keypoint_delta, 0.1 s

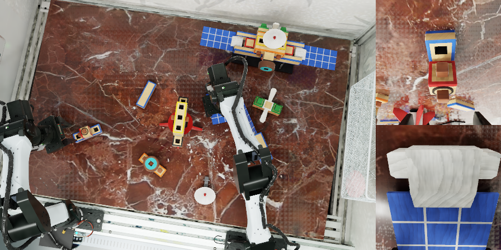R 106 1345 301, -1 100 6, 98 0 22, 66. L -376 1266 195, 47 87 18, -36 1 93, 47. Camera 1361, 0 98 17, 100 0 0

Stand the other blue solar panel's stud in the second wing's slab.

R500497499540500510460500492 L500500500498500504502500496
